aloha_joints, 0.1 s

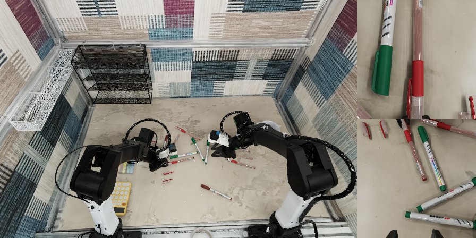R joints 14 101 65 -36 -45 -63, 326 -109 93, 4 73 -68, 99 -10 -5, 31. L joints -18 104 54 -22 29 53, 315 118 16, 9 -55 -83, -97 -23 4, 12. Camera -113 56 880, 63 -1 -78, -3 -100 -1
[-0.306, 1.815, 0.950, -0.385, 0.514, 0.929, 0.13, 0.238, 1.762, 1.127, -0.630, -0.784, -1.105, 0.33]

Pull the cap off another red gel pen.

[-0.305, 1.735, 1.046, -0.526, 0.509, 0.932, 0.00, 0.299, 1.702, 1.101, -0.594, -0.771, -1.067, 0.33]
